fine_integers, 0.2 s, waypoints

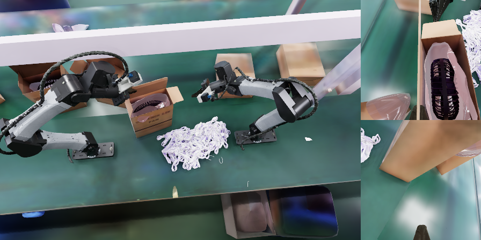R 196 -110 140, -3 89 -45, 70 34 63, 0. L 142 143 316, 34 -61 -71, -94 -29 -20, 2. Camera -306 -7 1048, 39 -3 -92, -9 -100 -1
19610,-10968,13965,-8750,-22045,-13362,0,14167,14317,31644,20794,-16723,10111,214

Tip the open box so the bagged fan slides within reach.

20471,-10026,11760,-6397,-23185,-15161,0,17064,11779,33677,17847,-18498,10810,0
